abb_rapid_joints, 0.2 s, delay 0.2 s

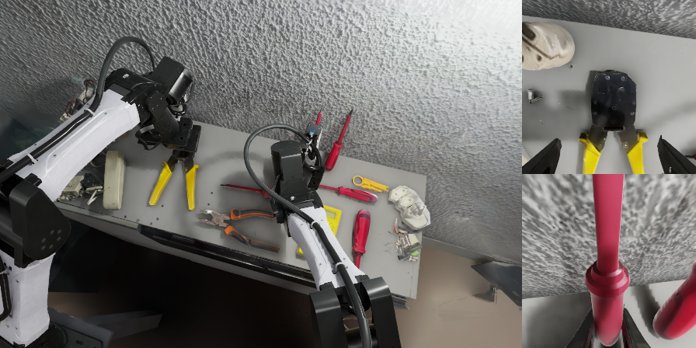R joints 30 138 96 0 30 20, 563 -79 31, 80 -10 -59, -8 -100 6, 23. L joints -10 136 121 -69 -2 -20, 479 229 62, 12 2 -99, 17 -98 0, 86. Camera 216 -70 750, 34 11 -93, 31 -95 0
T_ROB_R: MoveAbsJ [29.9,137.9,95.8,-0.3,29.7,19.7], vmax, fine, tool0;
T_ROB_R: g_MoveTo 22.5;
T_ROB_L: MoveAbsJ [-10.5,135.8,120.9,-69.3,-1.9,-20.1], vmax, fine, tool0;
T_ROB_L: g_MoveTo 86.5;

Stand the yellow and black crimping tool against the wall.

T_ROB_R: MoveAbsJ [29.9,137.9,95.9,-0.3,29.7,19.7], vmax, fine, tool0;
T_ROB_R: g_MoveTo 53.9;
T_ROB_L: MoveAbsJ [-10.7,136.8,117.5,-64.9,-1.7,-20.3], vmax, fine, tool0;
T_ROB_L: g_MoveTo 87.7;
